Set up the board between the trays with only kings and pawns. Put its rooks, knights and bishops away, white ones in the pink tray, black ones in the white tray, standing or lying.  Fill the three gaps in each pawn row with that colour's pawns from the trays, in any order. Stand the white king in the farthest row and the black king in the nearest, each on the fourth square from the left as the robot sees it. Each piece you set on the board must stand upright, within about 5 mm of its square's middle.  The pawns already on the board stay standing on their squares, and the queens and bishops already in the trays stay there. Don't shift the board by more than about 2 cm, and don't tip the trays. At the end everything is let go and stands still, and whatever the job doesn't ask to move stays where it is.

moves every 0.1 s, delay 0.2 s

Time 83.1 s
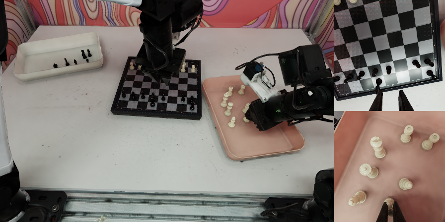C549 R553615346472582550588501548007 L502598359508598521593501464018

L543523494503518498500
L531513501504512496500
L523504504504508495500
L515498505503504495500
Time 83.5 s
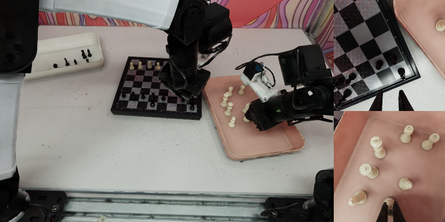C549 R553615346472582550588501548007 L514607353509598519584503445018

L510498504502502496500
L507499503501502497500
L506499502
L505499501
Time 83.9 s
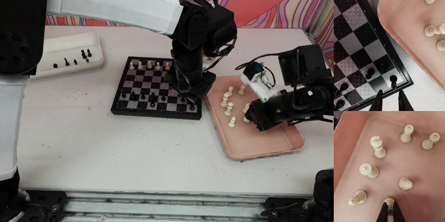C549 R553615346472582550588501548007 L516607354513597522582502443018

L504500500
L504500500
L503500500
L502500499
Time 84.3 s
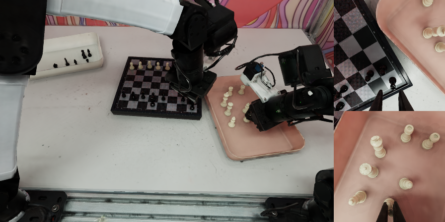C549 R553615346472582550588501548007 L517607354514597522582502443018

hold
hold
hold
hold
